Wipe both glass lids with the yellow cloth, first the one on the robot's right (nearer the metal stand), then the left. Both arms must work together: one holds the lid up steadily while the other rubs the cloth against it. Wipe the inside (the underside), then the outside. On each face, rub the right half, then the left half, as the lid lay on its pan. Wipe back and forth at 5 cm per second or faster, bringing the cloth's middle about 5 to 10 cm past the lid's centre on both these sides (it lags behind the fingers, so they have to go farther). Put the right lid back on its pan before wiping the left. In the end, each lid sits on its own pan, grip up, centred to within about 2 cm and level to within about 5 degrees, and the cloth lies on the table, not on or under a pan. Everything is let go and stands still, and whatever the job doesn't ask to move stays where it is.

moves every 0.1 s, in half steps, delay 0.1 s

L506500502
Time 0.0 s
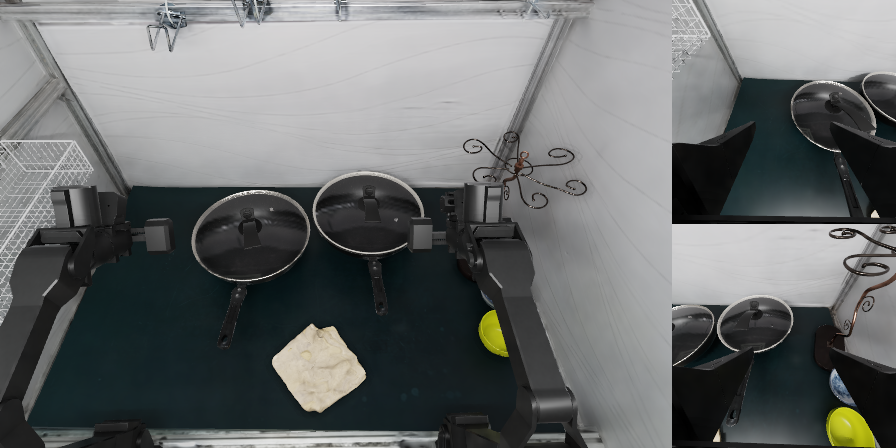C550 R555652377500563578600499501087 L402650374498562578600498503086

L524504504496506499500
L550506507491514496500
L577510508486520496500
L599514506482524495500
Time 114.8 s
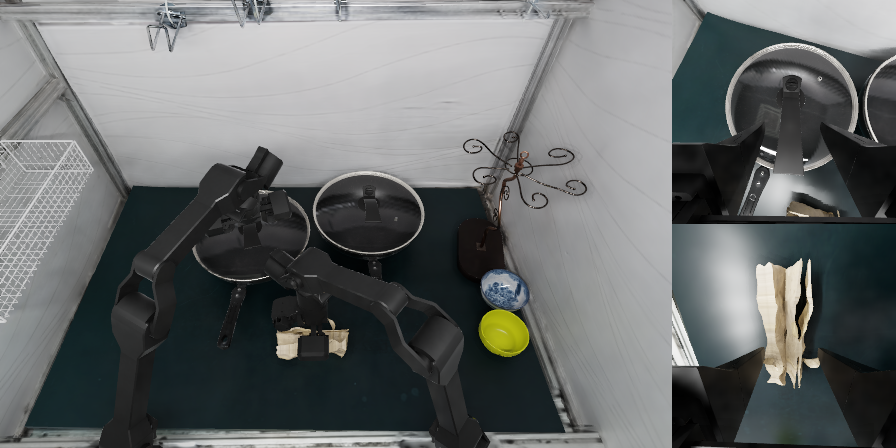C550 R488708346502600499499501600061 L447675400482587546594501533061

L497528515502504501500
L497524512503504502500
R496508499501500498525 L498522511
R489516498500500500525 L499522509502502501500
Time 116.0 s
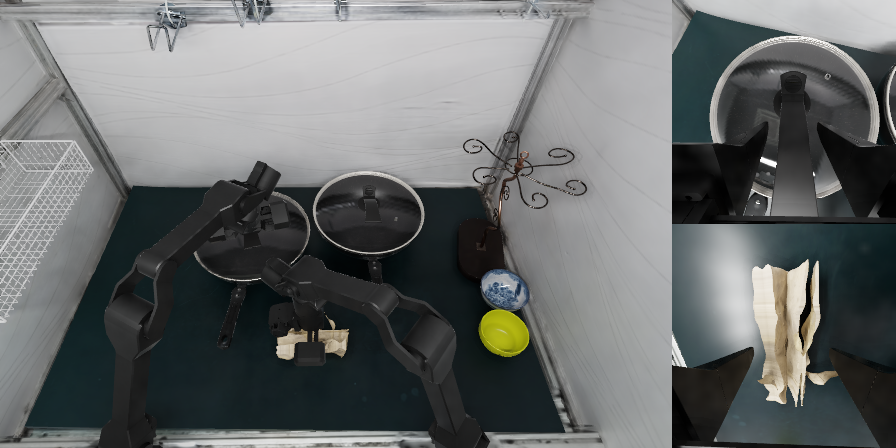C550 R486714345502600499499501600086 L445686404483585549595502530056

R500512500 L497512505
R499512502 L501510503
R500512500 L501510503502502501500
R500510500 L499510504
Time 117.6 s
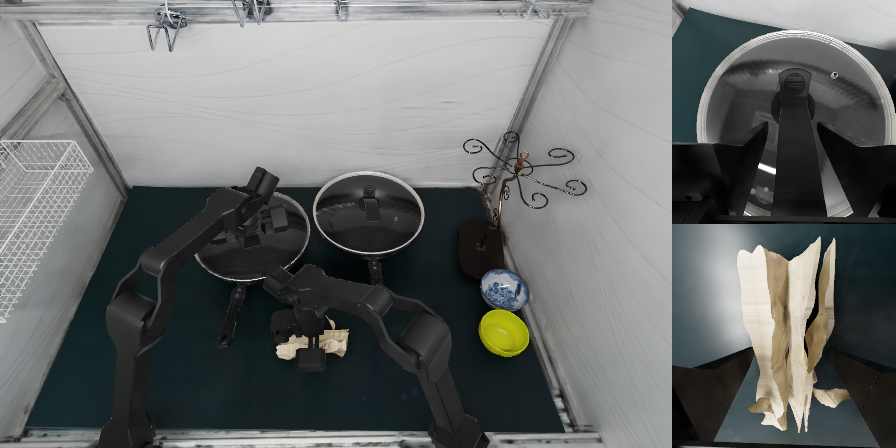C550 R486721345502600499499501600078 L444691407483585550596502529049

R500500500500500500460 L500502500500500500460
R500500500500500500460 L500500500501500498474
R500500500500500500470 L500500500500500500475
R500500500500500500478 L500500500498500499475
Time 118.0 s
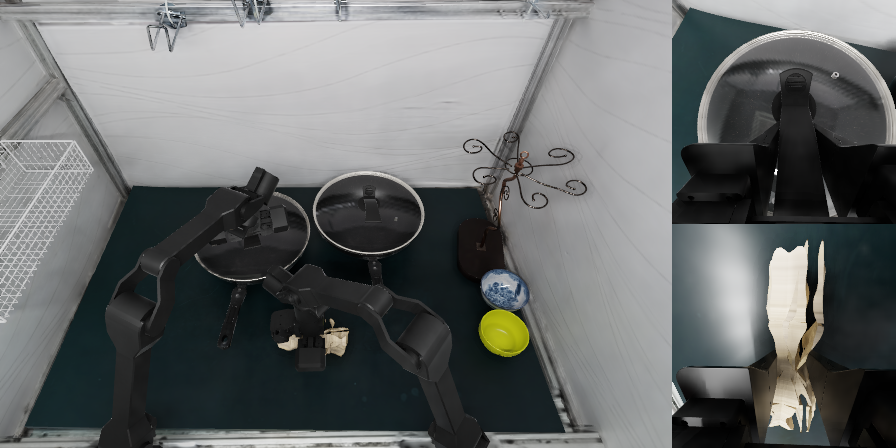C550 R486721345502600499499501600023 L444691407483585550596502529026

R502502501500500500481
R500500500500500500481
R500500500500500500481
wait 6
R500490500 L499488502
R500478500 L501478503
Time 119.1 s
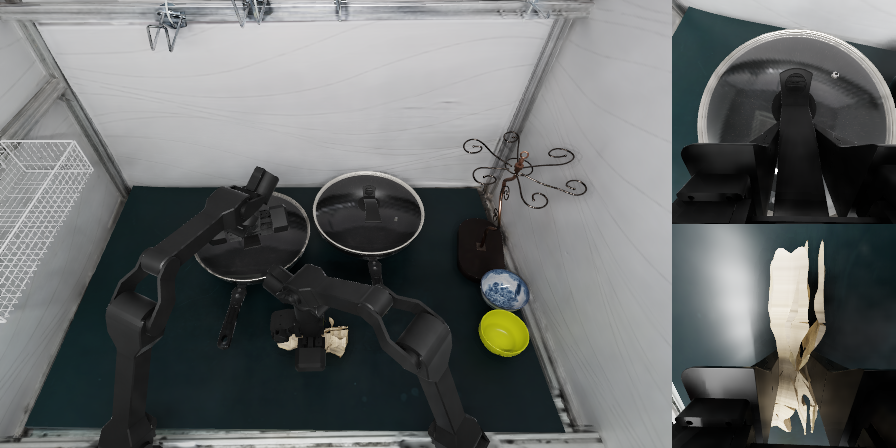C550 R486720345501600499499501600019 L444691407483585549596502529026

R499470502 L502468504
R497470501 L502462504
R499470502 L501460503
R500468500 L499460502
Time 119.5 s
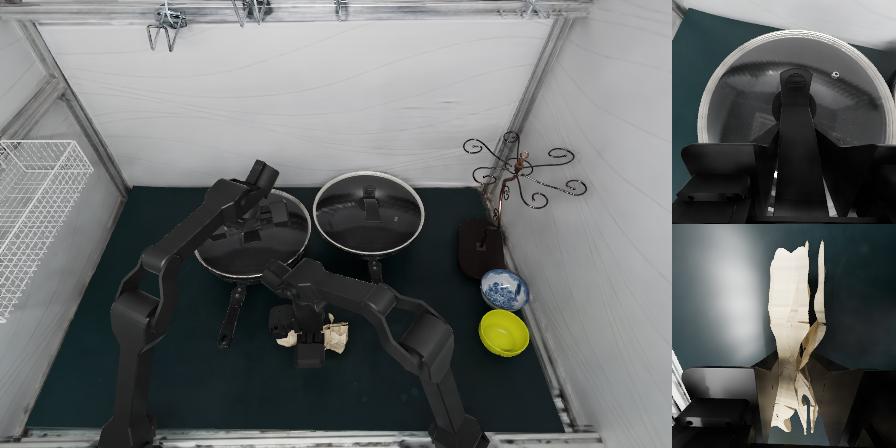C550 R486716345502600498499502600019 L445688407483586548596503528026

R500470500 L500462500
R501470498500502500490 L500460500506500499490
R504472498500504500490 L502460497507498497490
R507474493497508501490 L502462497507496493490
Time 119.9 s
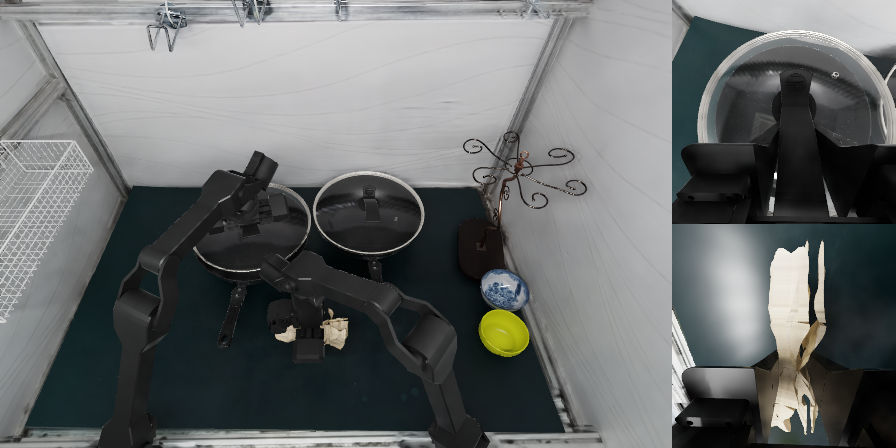C550 R486710345502600498499502600019 L445682407484586548596502528026

R507478493497510501490 L504460498508496488490
R509484489497514501490 L508462496510496485490
R513490484497518501490 L512462493514494483490
R515492481494522501490 L513464492516492479490
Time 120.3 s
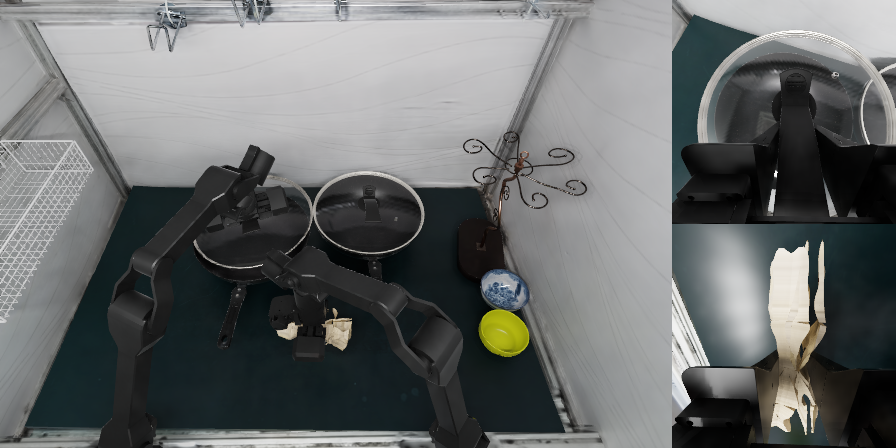C550 R488706344502600497508503600019 L446677406489585552595493531026

R515492481494524501490 L514464493516494477490
R514492483496524502490 L516464491514496478490
R514490483495522504490 L513464492516496479490
R514490483495524504490 L513464492516494479490
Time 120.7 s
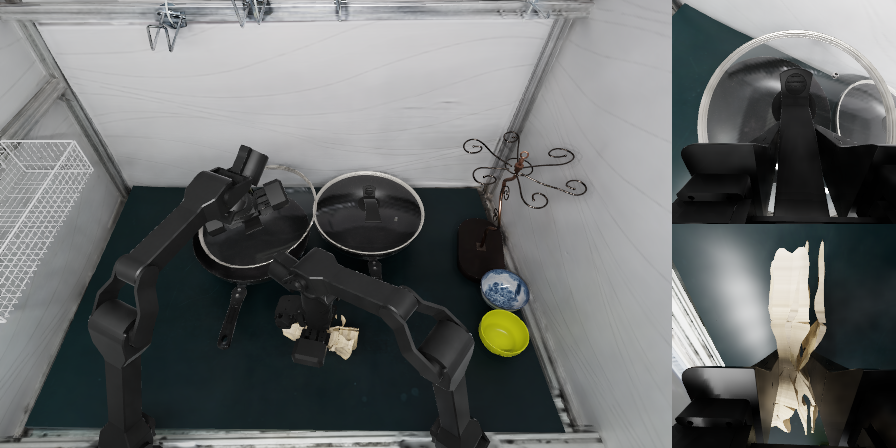C550 R491705340501600494524506597019 L449672405498581559591477534026

R511488483495524504490 L514464493516494479490
R511486483496524502490 L516466491516496479490
R512482486497526505490 L516464491517498478490
R510482485498526506490 L514466490516498479490
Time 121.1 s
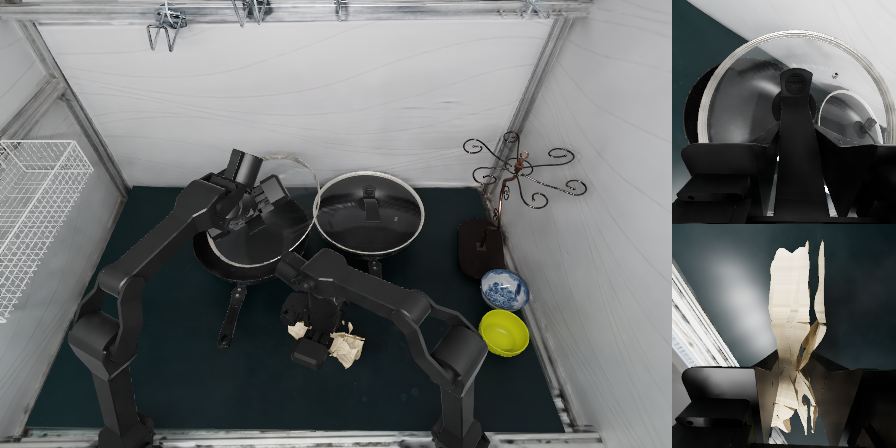C550 R493702337497600491539509591019 L452667403507575566586462534026

R510478485498526506490 L517466489516498479490
R509476487498526506490 L518466488517500478490
R508476488499528509490 L515466488517500478490
R509476489499528509490 L516468487517500478490
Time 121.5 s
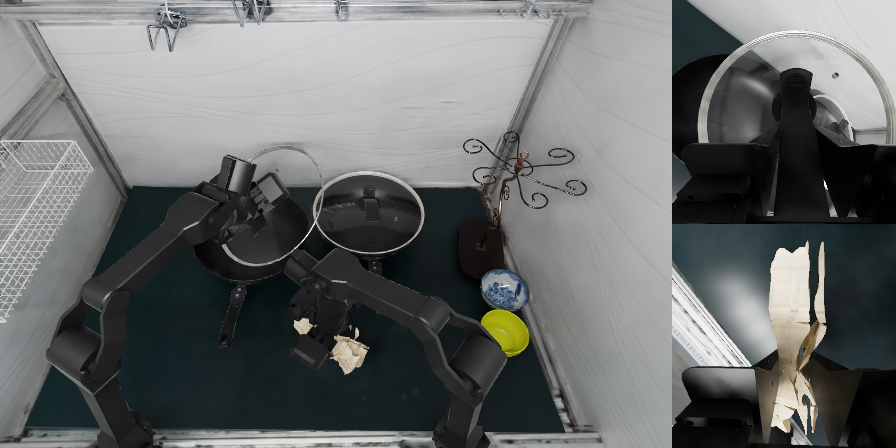C550 R495698334492599492555512582019 L456663401516567573579447531026

R508476488499528509490 L517468485517500478490
R507472490498528511490 L517468485517502478490
R507472493499528512490 L514470483516504477490
R507472493499526512490 L513470480516504477490
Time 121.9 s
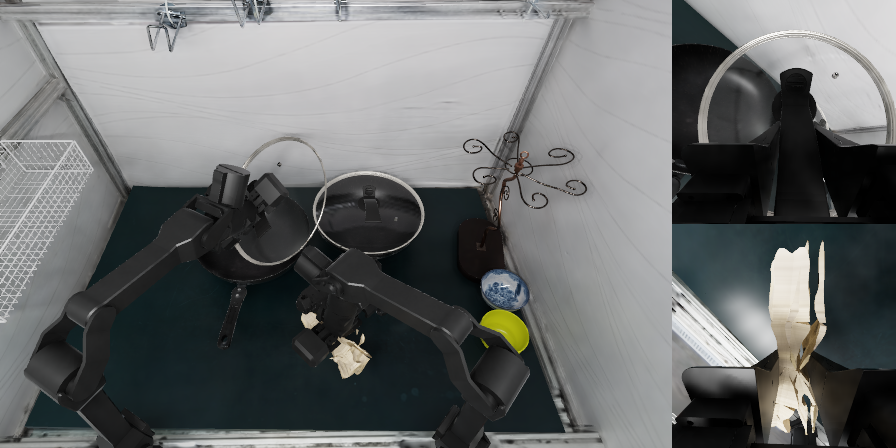C550 R497693333484599494570516570019 L459659398525556579571434525026

R507470493499526512490 L514472478514504476490
R509470494499526512490 L513474477513502477490
R508470496499526512490 L509476475513504477490
R508472496499526512490 L509476475513504477490
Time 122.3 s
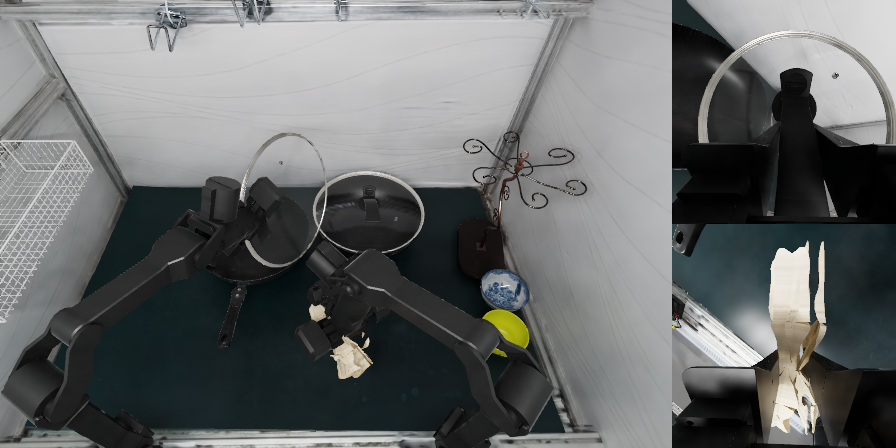C550 R498688332476597497580521556019 L462657394535546582560422518026

R508472496498526513490 L507476476513504477490
R508470496498524513490 L507478476511504476490
R508472496499524512490 L507480476511504476490
R508472496499522512490 L505478474511504476490
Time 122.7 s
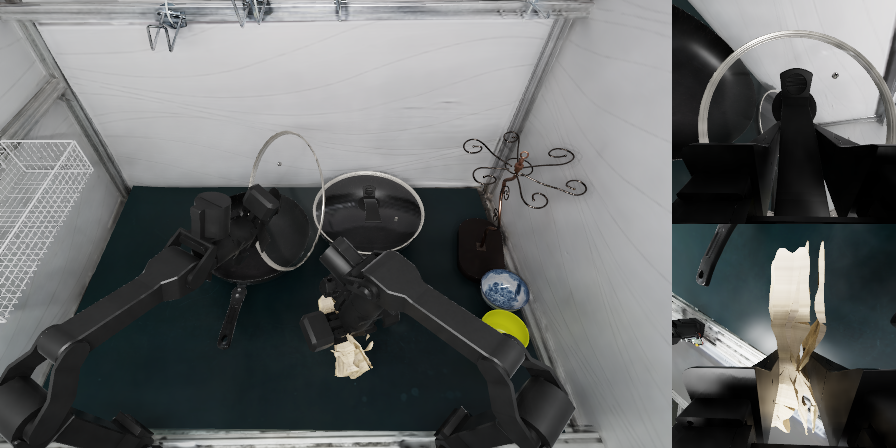C550 R499683331469595501586528543019 L464655390542536583550414512026

R507470497499520512490 L504478472510506478490
R507470497498520511490 L504480472508506477490
R506470499499518509490 L504480472509506479490
R506468499502514508490 L503480473509506479490
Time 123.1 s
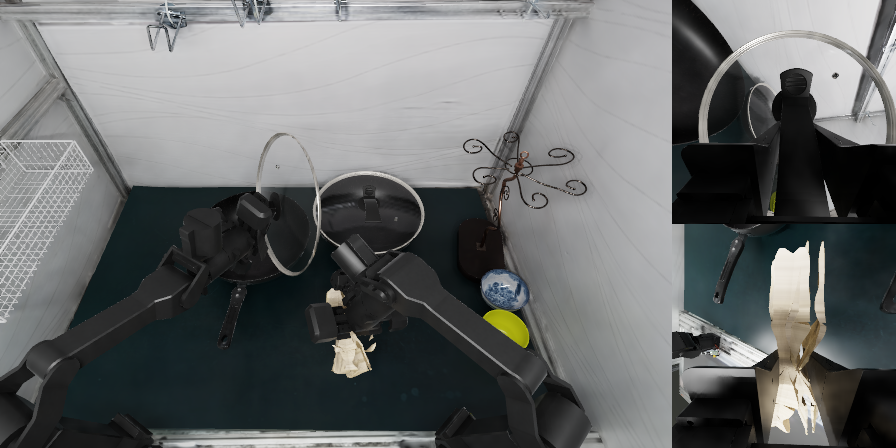C550 R501676331462592507589535528019 L465654384550525583535407507026

R506468499502512508490 L502480472511508481490
R504468501502512508490 L502482472509508482490
R504468501501510506490 L502478472509508482490
R502468501504508505490 L501480474511508483490
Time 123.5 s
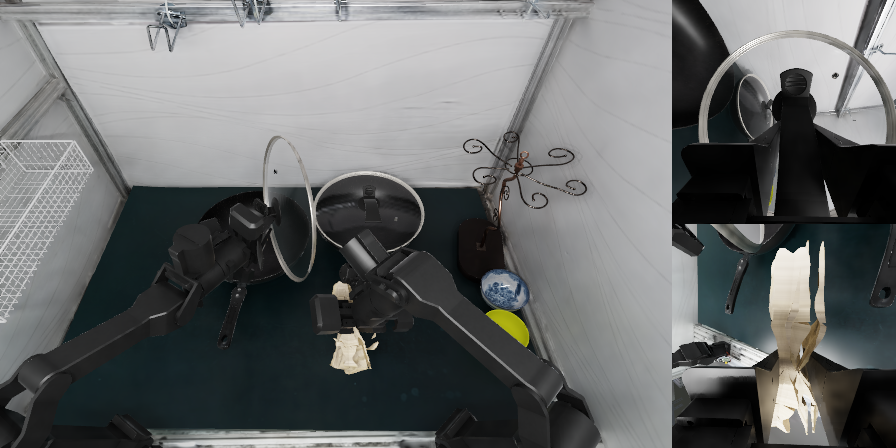C550 R502670331458590511590539520019 L466652379556515581524403501026

R502468501504506505490 L498480474511508483490
R502470501504506505490 L499480473509508482490
R499468502504506505490 L498478470508506481490
R497468501501506506490 L497480472508506481490
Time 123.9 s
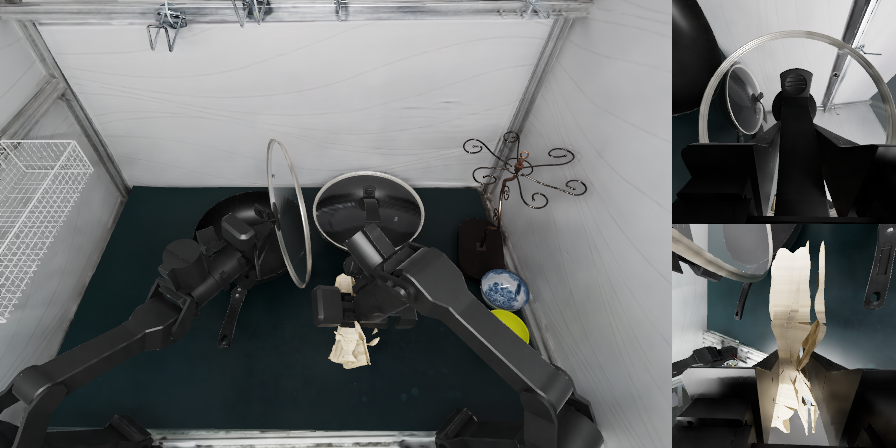C550 R502665331456589515589541517019 L466651374562505579513401496026

R496468502503506507490 L497480472508508484490
R494468501504504508490 L497480472511508488490
R494470501503502507490 L497480472512506489490
R493470500503502507490 L497480472512506489490
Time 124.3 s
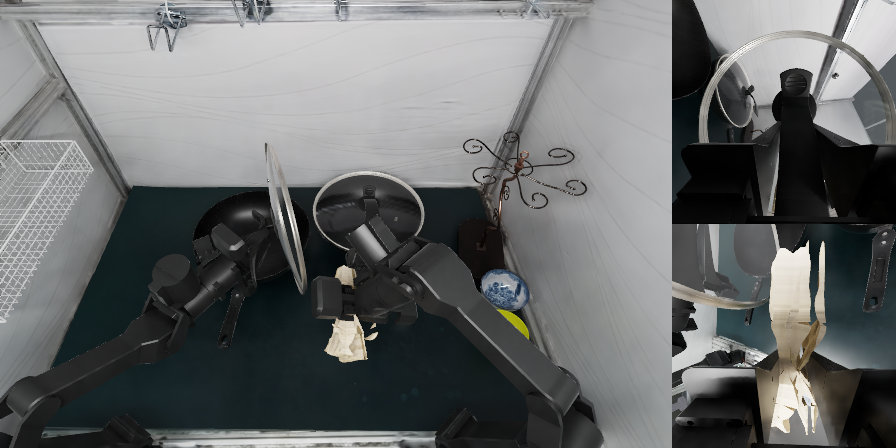C550 R501659332453586519588545515019 L466649369565496576504400491026

R493470500503504507490 L497478472511506488490
R491470499504504508490 L496478471511508488490
R491470499504502508490 L496480471512508486490
R491472499503502507490 L494482472511506488490
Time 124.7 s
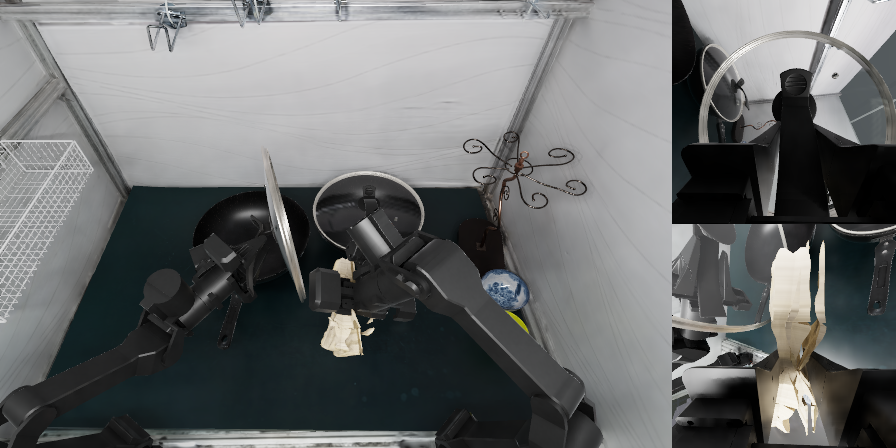C550 R499653332450584522586548514019 L466648363568487572496401486026

R491470499503502507490 L494478472509506487490
R491470496502500508490 L494478472506508484490
R491472496502500508490 L496480471504508483490
R491472496503502509490 L496480471506510484490
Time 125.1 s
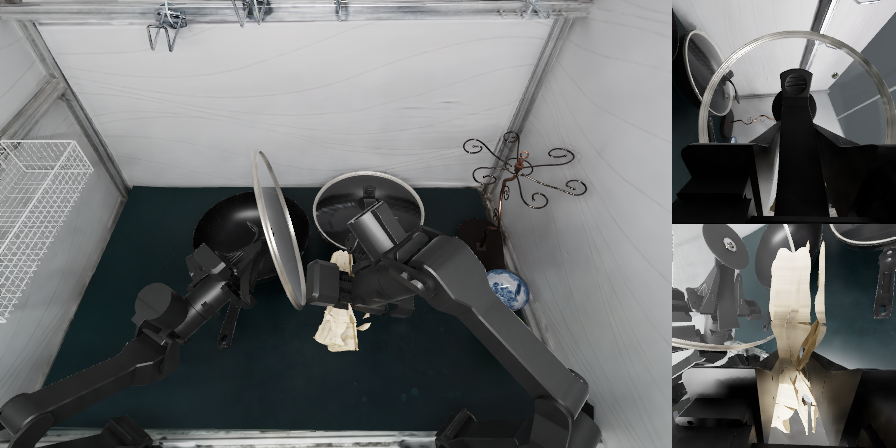C550 R497647332446581524584552514019 L466646358570479568486402483026

R489470498503502509490 L496482471506510484490
R489470495502500508490 L494478472506508484490
R490468493502500508490 L497480472506508487490
R492470494502500508490 L497480472508510488490
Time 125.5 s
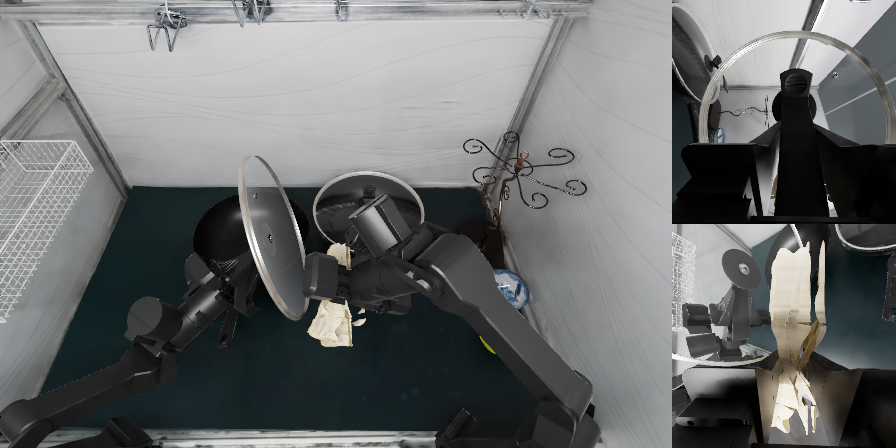C550 R495642332442577526581557514019 L465644353572471563476404483026

R490470493502500508490 L497480469508510488490
R490472493502500508490 L496480471506510487490
R490472493502500508490 L497480472505510489490
R492470494501502510490 L497480472507510490490
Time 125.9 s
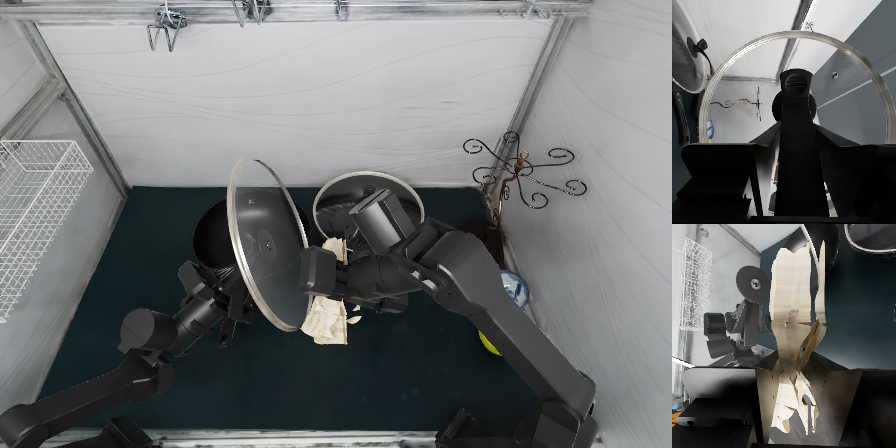C550 R493636331438573527578561514019 L465641347574464557468407482026

R490470493501502510490 L498480470507508490490
R491470492502500511490 L497478472508508488490
R491472492502500508490 L499480473508508488490
R491472492502500508490 L499480473507510490490
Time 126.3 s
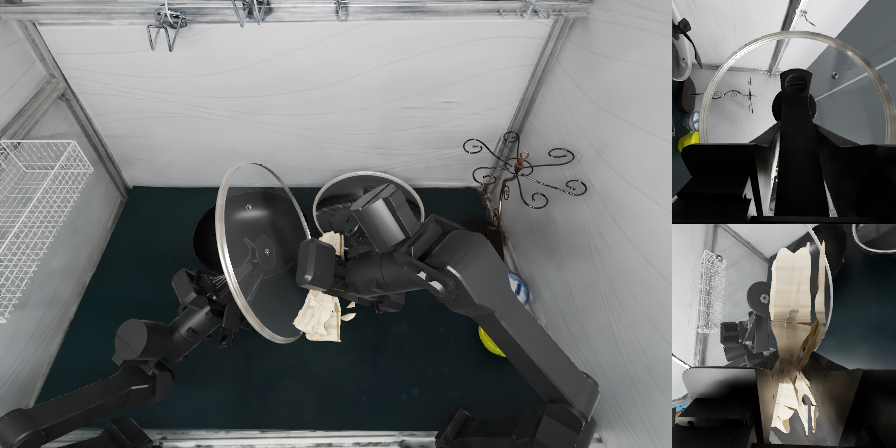C550 R491630329433569528574566514019 L466639342575458551462410481026

R491470492501500510490 L499480473506510492490
R491472492501500510490 L500480471507510490490
R489470491501498510490 L500480471507510490490
R491470489501498510490 L500480471507512490490
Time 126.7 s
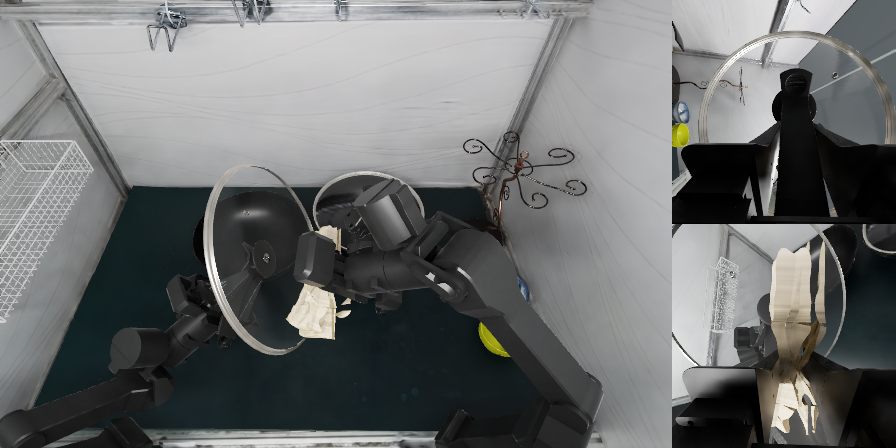C550 R489625328429564529570570515018 L466636337576452544455412482026

R493472493501500510490 L498480474506510492490
R496482495501500506490 L498484482504506493490
R493486496499498504490 L498488484506506494490
R489484495501498506490 L498486482506506494490
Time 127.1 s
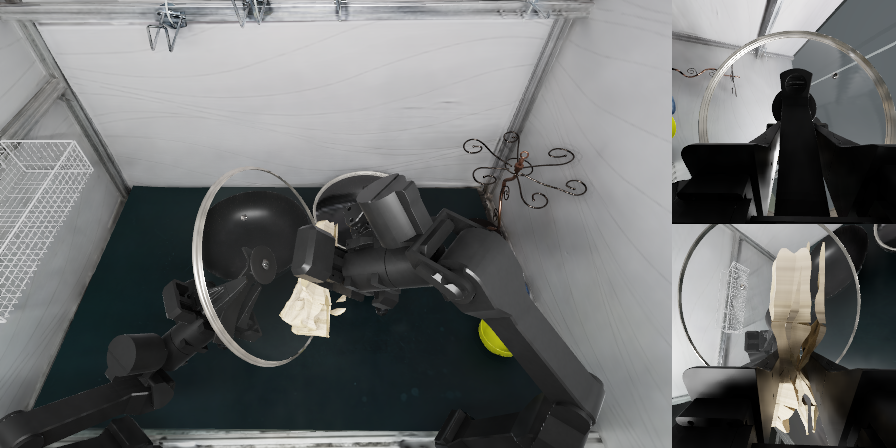C550 R488620327426561529566574515018 L467634333576448538451415483026

R489484495501498506490 L496486481506506494490
R488492499499500504490 L497488483503506495490
R487496501 L496490488503504495490
R484500502501500503490 L496490488503504495490
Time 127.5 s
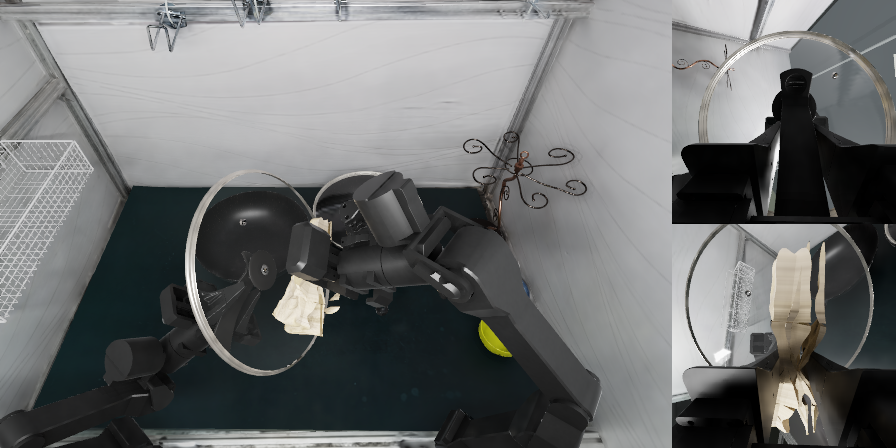C550 R485618326424558528564576516018 L467633330577445534448416483026

R488500499 L497494491
R490502501 L496492492
R492502502 L496494492502502497490
R491504503 L494492494
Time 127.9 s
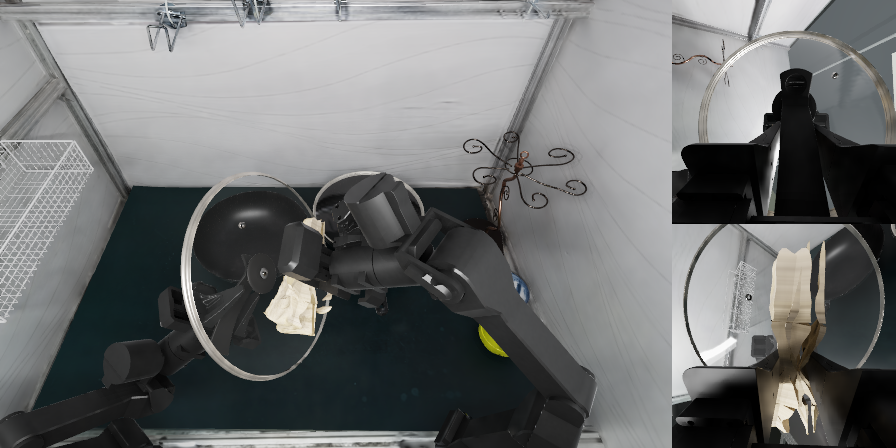C550 R483619327423558528563576516018 L466633328577445532447417484026

R491504503 L496494495
R492502502 L497494498
R493504500 L495494497
R493504500 L494492494
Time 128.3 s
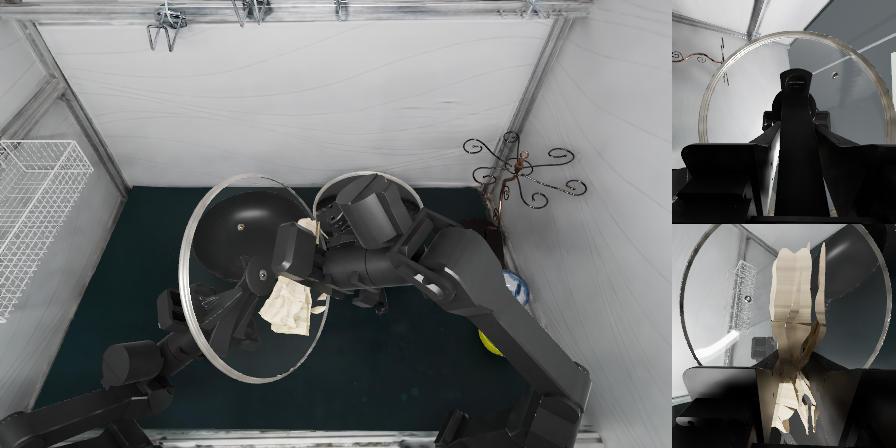C550 R481620327423558528563576516018 L466633328577444531446417484026

R492504502 L494492494
R492502502501498503490 L496496495502502497490
R492502502 L498496496
R493502500 L498496496
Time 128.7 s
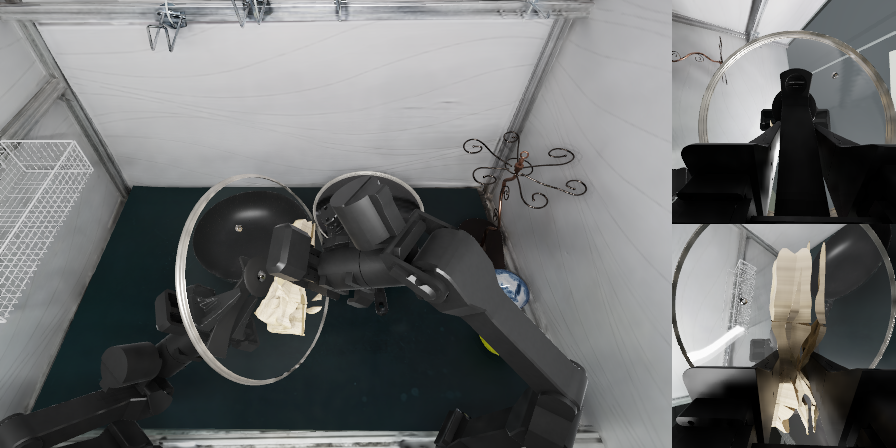C550 R479621328423557528563576516018 L466633327577443530445418484026

R494502498 L497496498
R496502499 L497498498
L497498498
L498496499
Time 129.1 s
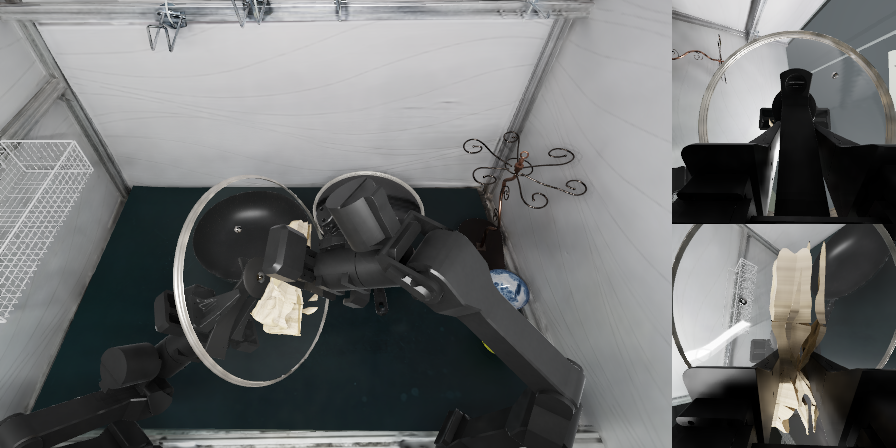C550 R478621328423557528562577516018 L465633327577443530445418484026

L498496499
L497496501
L498496499
L499496497
hold
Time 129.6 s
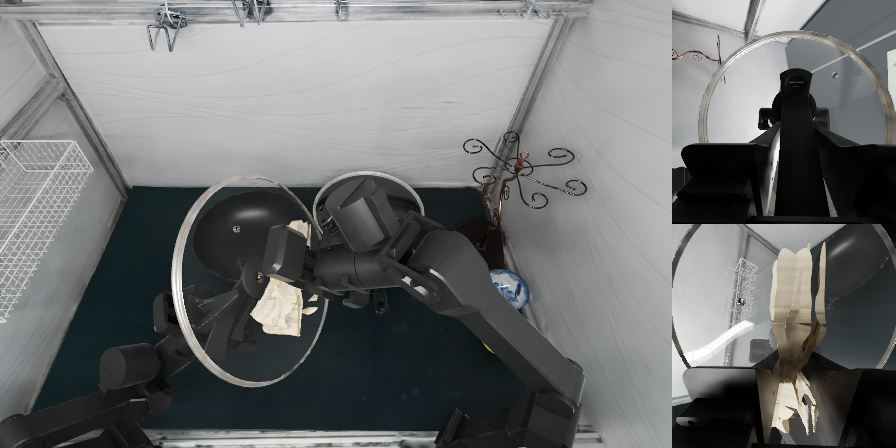C550 R478621328423557528562577516018 L465633326576443530445418484026

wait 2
R487494501
R478492500501500503490
R473490501
R471492500501500503490
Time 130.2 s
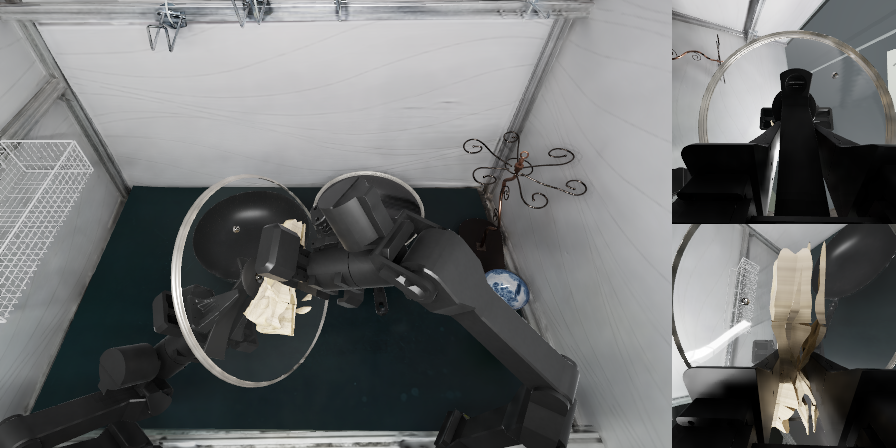C550 R475620328422556528561577517018 L465632326576442530445418483026

R471490500502500504490
R471492500
R470492502502500504490
R471492500
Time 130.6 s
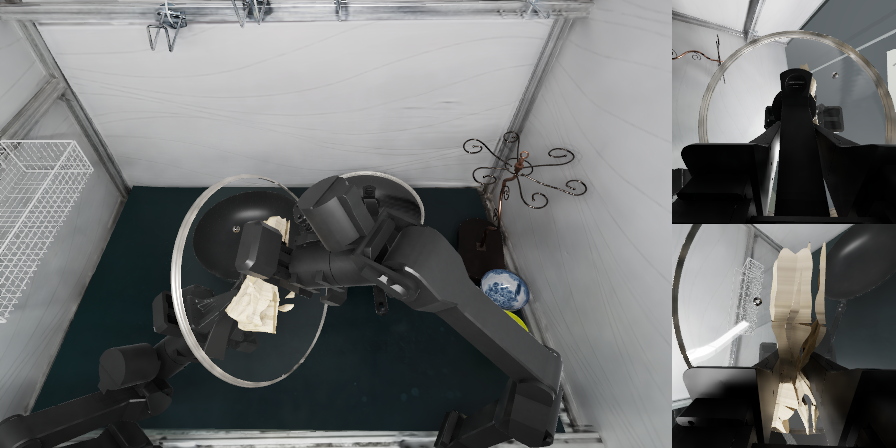C550 R469619328421554528560578517018 L465632326576442530445418483026

R478486497499500504490
R480480494499498504490
R480478494501498506490
R481476492501498506490 L503504499
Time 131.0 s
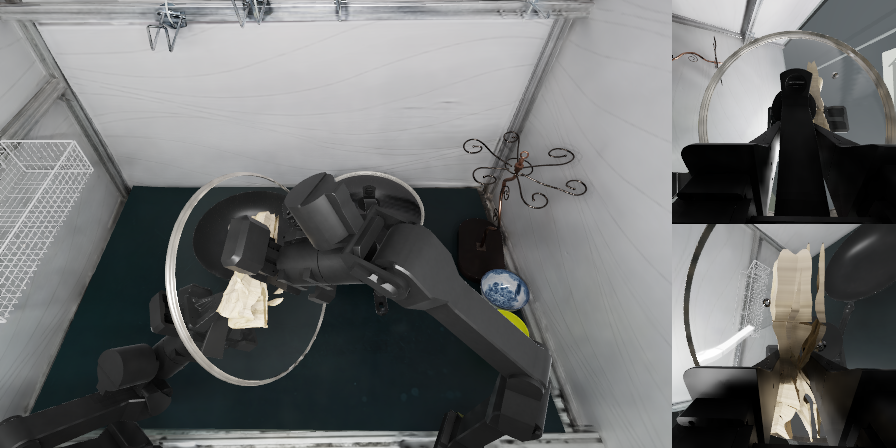C550 R465615327420552529558580518018 L464631326575441530444419482026

R481476492499498504490 L503504499
R482476495499498504490 L502504501
R480476494501498506490 L503502499
R482478495501498506490 L504504501
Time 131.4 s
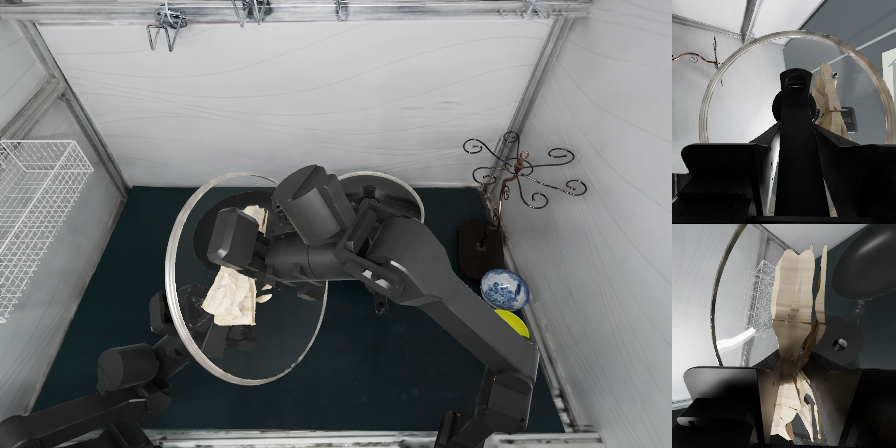C550 R462610326418549529555582518018 L464631327575441530444419482026

R494498498 L504504501
R505518503499500497490
R508528506499500494490
R510532507498500492490
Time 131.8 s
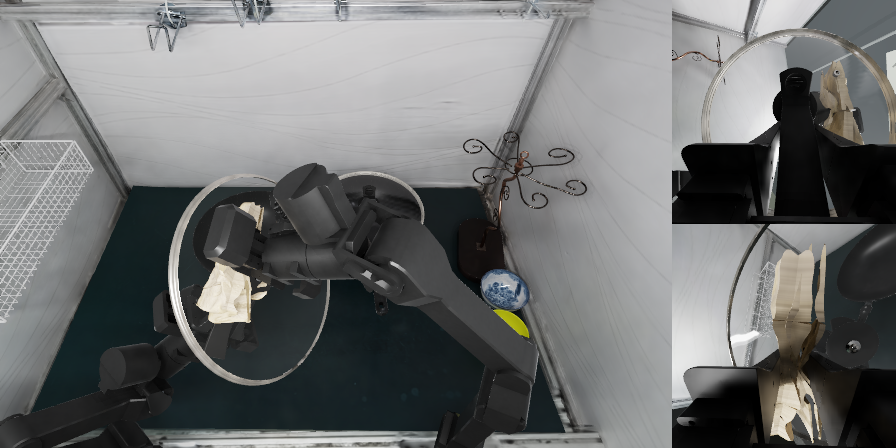C550 R462609326416547529553583519018 L465633327576443530445418484026

R510536507498500492490 L498496499
R510536507498500492490 L497496501
R509536508498502492490 L498496499
R510536507498502492490 L499496497
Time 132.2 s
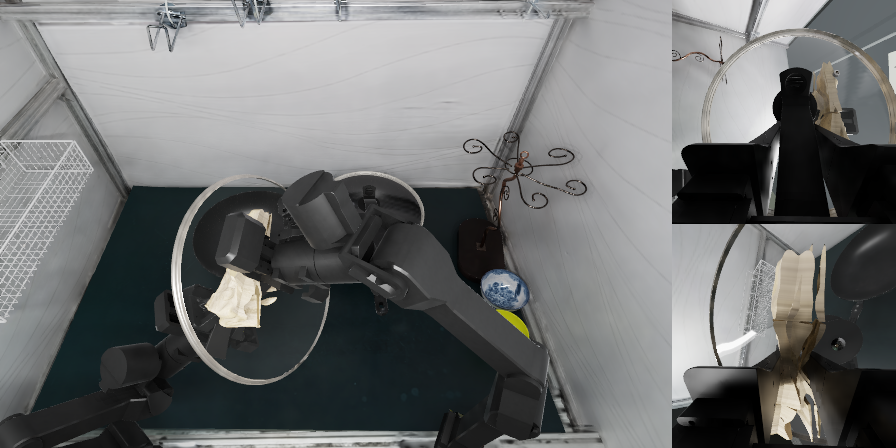C550 R464614327418550528555581518018 L465633327576443531445418484026

R501514503499500497490 L499496497
R489494498
R485484497499498502490
R483482496501498503490
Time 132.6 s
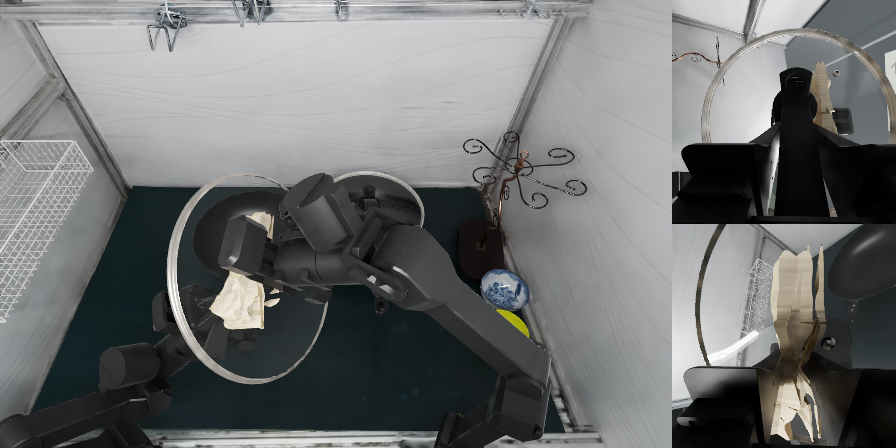C550 R464615327419551528556581518018 L465632327575442531444419483026

R484480494501500503490 L502504501
R486476493499498504490 L502506501
R484474494501498506490 L503508502
R484474494501498506490 L502506504
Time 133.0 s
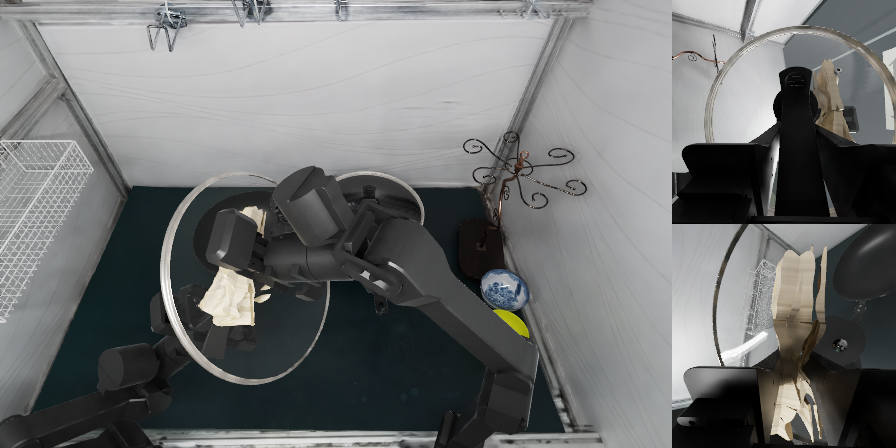C550 R462611326417549528555582519018 L465631326575441530444419482026

R495496497 L502506504
R506516502499500497490 L501504503
R510528507499502494490
R512530508498502492490
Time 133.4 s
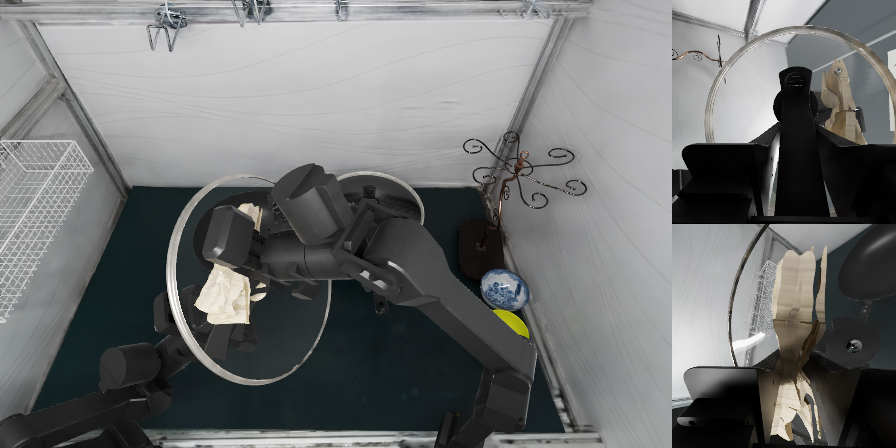C550 R461609326416547528553583519018 L465633326576443530445418484026

R512532508500500493490 L498496499
R513532506500500493490
R512534508500502493490
R512532508497502493490
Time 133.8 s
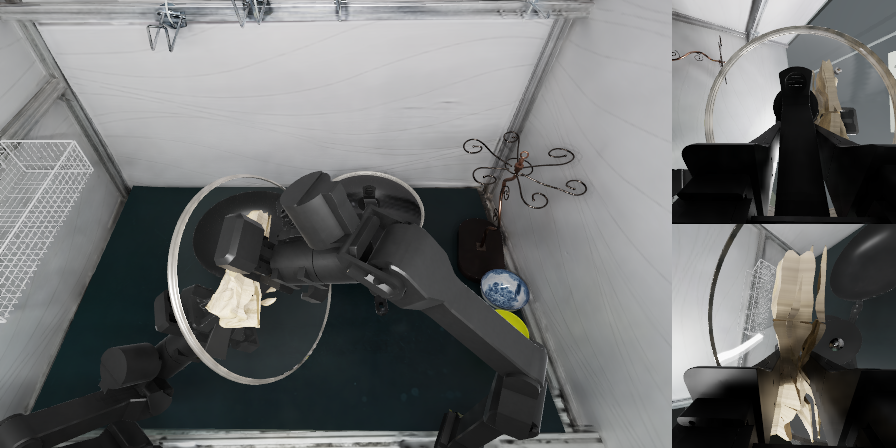C550 R464615327418550528556581518018 L465633327576443530445418484026

R513532509497502493490
R514532507499502494490
R514534507500502493490
R513534509500502493490
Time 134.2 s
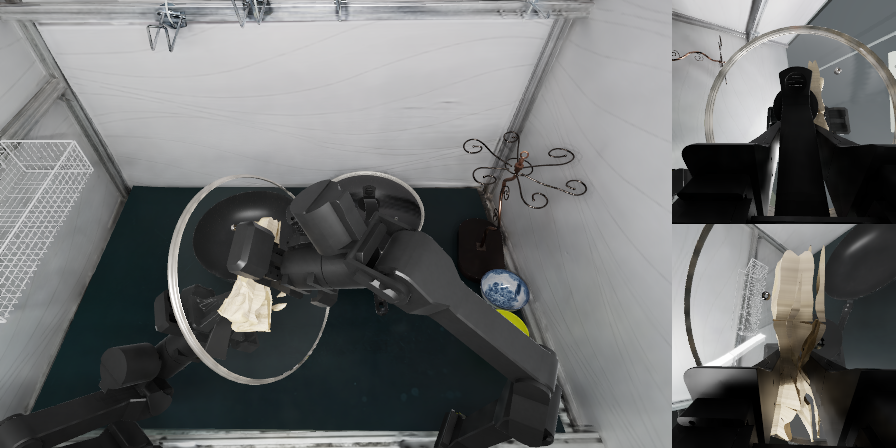C550 R467619328420552529558580517018 L465633327576443530445418484026

R513534509498500492490
R513536509498500492490
R516534508497502493490
R516538508497502493490
